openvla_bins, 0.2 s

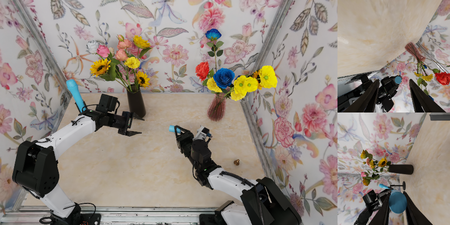R 39 78 818, -44 -63 64, 14 66 74, 29. L -132 64 853, 78 22 58, 20 -97 10, 59. Camera 870, 0 -65 -76

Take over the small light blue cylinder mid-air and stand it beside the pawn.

149 135 125 117 149 113 1 116 124 127 128 128 128 163
